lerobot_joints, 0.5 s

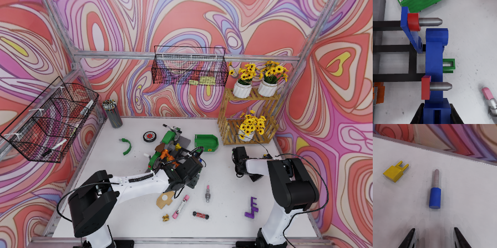R joints 8 106 49 -16 54 69, 343 -397 29, 28 -78 -56, -94 -34 0, 40. L joints -56 100 64 -20 -16 -20, 287 -25 85, 54 -29 -79, -49 -87 -1, 24. Camera -90 15 818, 70 -1 -72, 0 -100 2
{"right_j1.pos": 7.6, "right_j2.pos": 106.0, "right_j3.pos": 49.4, "right_j4.pos": -16.4, "right_j5.pos": 54.3, "right_j6.pos": 69.1, "right_grip.pos": 42, "left_j1.pos": -55.6, "left_j2.pos": 99.7, "left_j3.pos": 64.4, "left_j4.pos": -19.5, "left_j5.pos": -15.9, "left_j6.pos": -20.3, "left_grip.pos": 26}

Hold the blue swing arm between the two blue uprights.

{"right_j1.pos": 5.8, "right_j2.pos": 109.1, "right_j3.pos": 50.9, "right_j4.pos": -13.7, "right_j5.pos": 58.1, "right_j6.pos": 69.1, "right_grip.pos": 43, "left_j1.pos": -55.6, "left_j2.pos": 99.7, "left_j3.pos": 64.4, "left_j4.pos": -19.5, "left_j5.pos": -15.9, "left_j6.pos": -20.3, "left_grip.pos": 0}
